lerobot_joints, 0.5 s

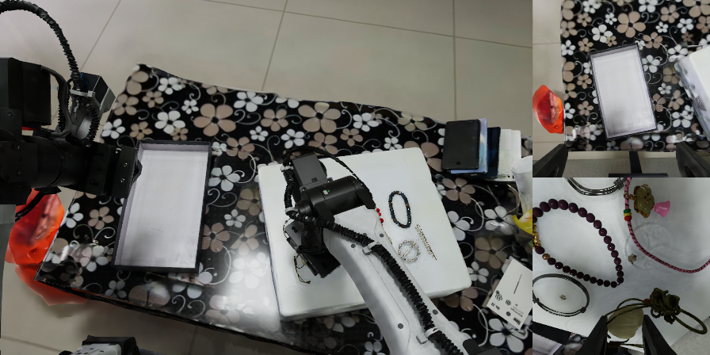R joints 32 99 81 -72 -1 73, 261 -60 128, -1 1 -100, -65 -76 0, 31. L joints 13 76 99 -84 6 12, 274 274 322, 49 1 -87, -1 -100 -2, 94. Camera 63 -19 812, 44 10 -89, 22 -97 0
{"right_j1.pos": 32.5, "right_j2.pos": 98.5, "right_j3.pos": 80.9, "right_j4.pos": -72.3, "right_j5.pos": -0.7, "right_j6.pos": 73.0, "right_grip.pos": 33, "left_j1.pos": 12.8, "left_j2.pos": 76.4, "left_j3.pos": 99.2, "left_j4.pos": -84.0, "left_j5.pos": 5.9, "left_j6.pos": 12.3, "left_grip.pos": 100}

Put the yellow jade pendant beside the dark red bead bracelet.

{"right_j1.pos": 31.6, "right_j2.pos": 100.2, "right_j3.pos": 80.4, "right_j4.pos": -71.0, "right_j5.pos": -0.1, "right_j6.pos": 73.2, "right_grip.pos": 28, "left_j1.pos": 12.8, "left_j2.pos": 76.4, "left_j3.pos": 99.2, "left_j4.pos": -84.0, "left_j5.pos": 5.9, "left_j6.pos": 12.3, "left_grip.pos": 100}
